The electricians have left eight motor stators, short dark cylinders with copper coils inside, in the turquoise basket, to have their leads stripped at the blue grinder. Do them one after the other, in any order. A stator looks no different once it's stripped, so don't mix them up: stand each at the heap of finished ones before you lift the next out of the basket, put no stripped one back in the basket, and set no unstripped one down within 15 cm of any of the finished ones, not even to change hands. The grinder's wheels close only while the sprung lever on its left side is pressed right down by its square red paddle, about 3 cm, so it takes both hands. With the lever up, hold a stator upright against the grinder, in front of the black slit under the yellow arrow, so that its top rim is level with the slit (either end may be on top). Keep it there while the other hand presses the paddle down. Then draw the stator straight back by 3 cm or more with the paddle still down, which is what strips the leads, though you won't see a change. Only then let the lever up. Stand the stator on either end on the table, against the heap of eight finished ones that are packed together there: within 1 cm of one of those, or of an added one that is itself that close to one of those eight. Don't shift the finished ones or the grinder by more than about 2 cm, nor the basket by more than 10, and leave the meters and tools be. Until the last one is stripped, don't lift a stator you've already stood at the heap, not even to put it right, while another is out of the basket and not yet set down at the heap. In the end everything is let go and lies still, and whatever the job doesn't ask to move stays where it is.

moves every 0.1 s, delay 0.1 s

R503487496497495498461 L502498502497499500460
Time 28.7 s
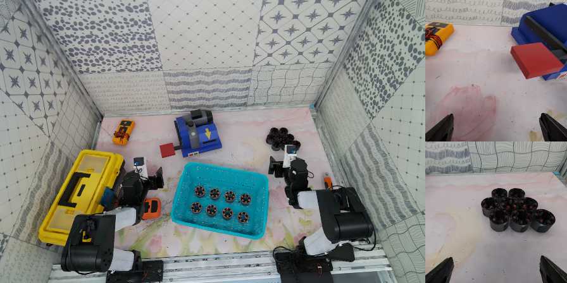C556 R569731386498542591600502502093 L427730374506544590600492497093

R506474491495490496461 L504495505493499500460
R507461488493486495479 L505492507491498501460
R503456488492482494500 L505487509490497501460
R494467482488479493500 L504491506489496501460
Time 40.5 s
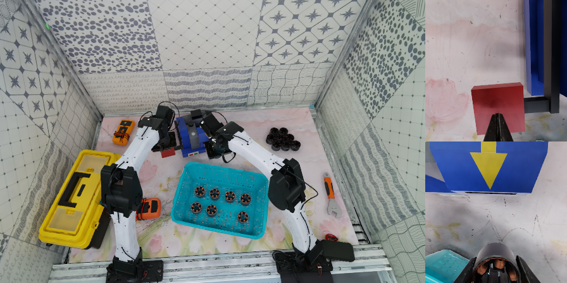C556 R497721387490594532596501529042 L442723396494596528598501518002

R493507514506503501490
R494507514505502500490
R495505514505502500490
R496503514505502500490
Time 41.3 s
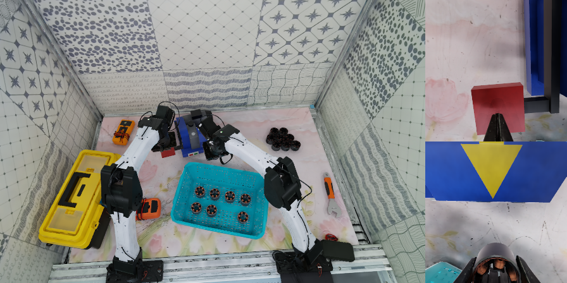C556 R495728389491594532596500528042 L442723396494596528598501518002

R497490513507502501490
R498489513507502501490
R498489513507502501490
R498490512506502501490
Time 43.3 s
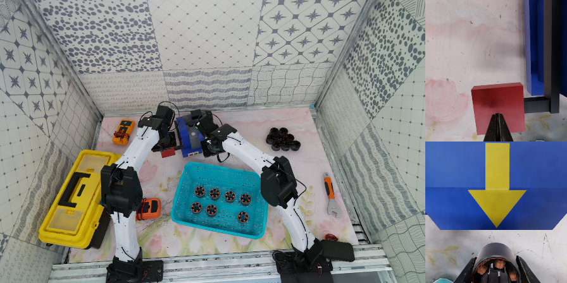C556 R493730395491592537596499526042 L442723396494596528598501518002

R497504510
R498498510 L501502500
R497496509
R498498508 L501502500
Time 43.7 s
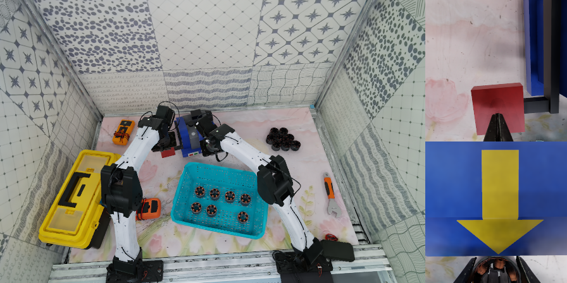C556 R492732398490592538597500526042 L442723396494596528598500518002

R499501506 L501502500
R501503503 L501503500
R501503501 L501503500
R500502500 L501508500
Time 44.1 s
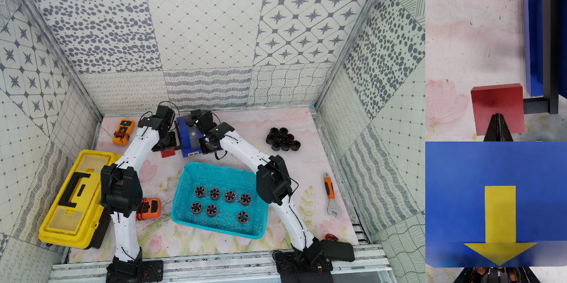C556 R491731400490592539597500525042 L442723396494596528598500518002

R500502500 L501513499
L501524499
L500532498
L500535500
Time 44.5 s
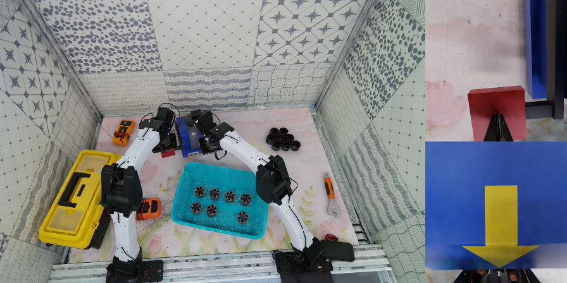C556 R491732400490592539597500525042 L442727396494596528598500518002

L500536501
L500530500
L500530500
L500530499
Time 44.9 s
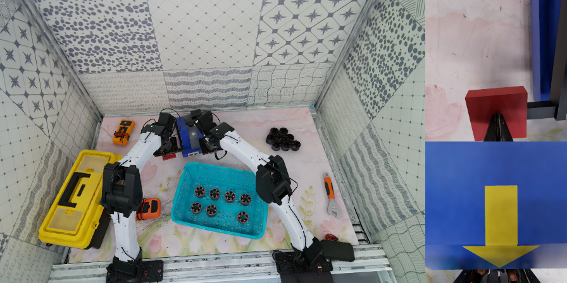C556 R491732400490592539597500525042 L442733396494595530598500518002

L500532499
L500530498
L500531498
L501534498497500500500
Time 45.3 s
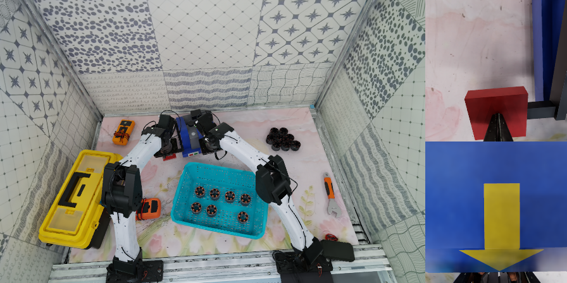C556 R491732400490592538597499525042 L442735397494595531598500518002

L501537498497500500500
L500540498496500500500
L501542498496500500500
L500544498495500500500
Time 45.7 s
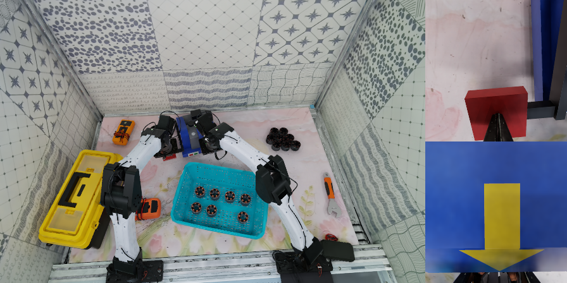C556 R491732400490592538597499525042 L442735397494594533598499518002

L500543498495500500500
L501543498495500501500
L501543498494501501500
L500543498494500501500
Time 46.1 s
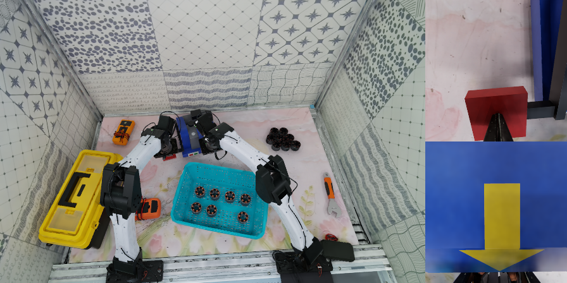C556 R491732400490592538597499525042 L442735397494594533598499518002

L500543498494500500500
L501543498494500500500
L501543498494500500500
L500543498494500500500
R501498496499500500490 L500543498494500500500
R501498491497500499490 L500543498494500501500
R503498484495500497490 L500543498494500501500
R504497477493500495490 L500543498494500501500
R506496473491500494490 L500543498494501500500
R505493470491500494490 L500543498494500500500
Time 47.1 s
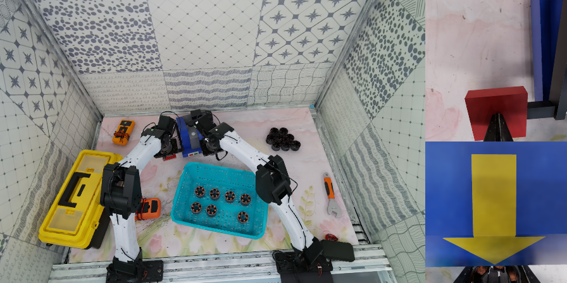C556 R493733398493594535597497526042 L442735397494594533598499518002

R504490471492500495490 L501543498494500500500
R504490473492500495490 L501543498494500501500
R509477482497504498490 L500543498494500501500
R513464491502507502490 L500543498494500500500
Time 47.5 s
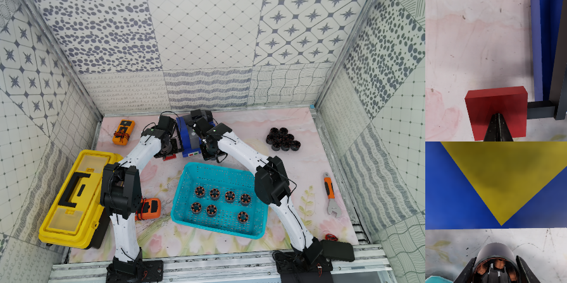C556 R494733391498596528596494526042 L442735397494594533598499518002

R525463497503509502490 L500543498494500500500
R536464499504511502490 L501543498494501500500
R543472501502511501490 L501528498494501500500
R548482502500512500490 L500514498494500501500
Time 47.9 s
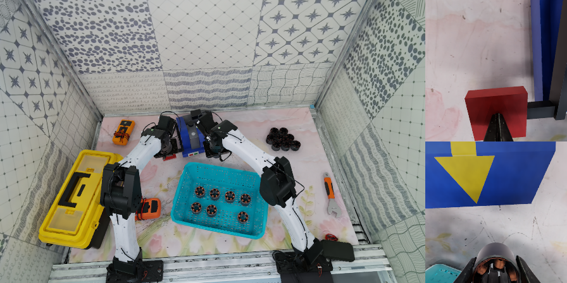C556 R500726391499595530598495520042 L442735397494594533598499518002

R546489503501512500490 L500499498494500501500
R543492501501511500490 L500486498495500500500
R542491500503510501490 L500478498495500500500
R539489502505510502490 L499476494494500501500
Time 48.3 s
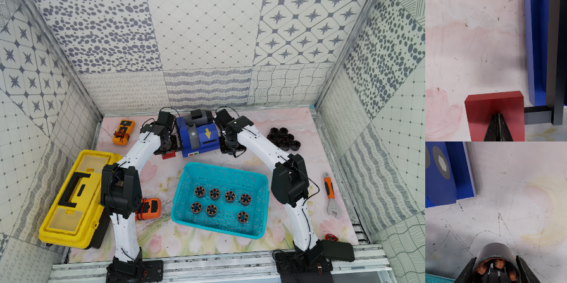C556 R516725393504596529600494508042 L443728398495594534598499518002

R539489503506510503490 L498488490493500501500
R539491505506510503490 L498501489492500501500
R538494505506510503490 L498511488492500501500
R539497505505510502490 L499511491494500501500
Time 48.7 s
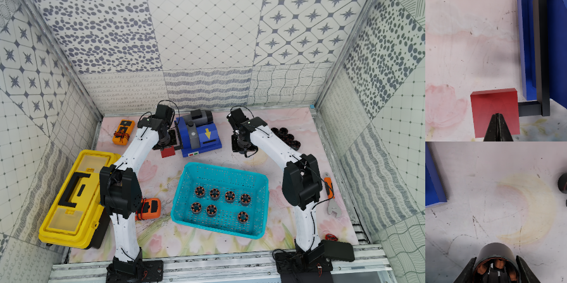C556 R529725395506595531600495498042 L443721398495594533598499518002

R538498505505509502490 L500509495495500501500
R537498505506509502490 L500509496496500500500
R537497505506509502490 L500508497496500500500
R538496505506509502490 L500506498
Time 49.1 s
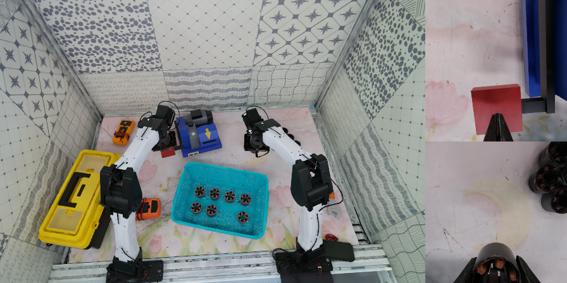C556 R542728397509594532599496486042 L443723397494595530598500518002

R524493504505506502490 L500503499
R522494503505505502490 L500500501
R519494503505504502490 L500498502
R519495501504504502490 L500498502
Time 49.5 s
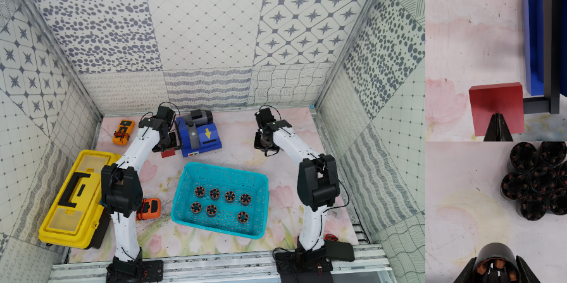C556 R553729399511593534597497477042 L443724396494596528598500518002

R513493501503502502490
R512493501503502502490
R509493500503501502490
R508494499503501502490
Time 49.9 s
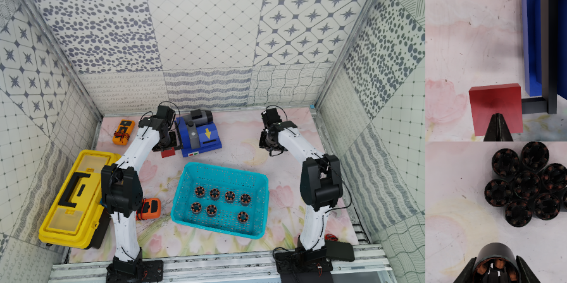C556 R559730400512593536596498473042 L443723396495596529598500518002

R507494499502501502490
R505493499502501502490
R505493499502501502490
R506493499502501503490
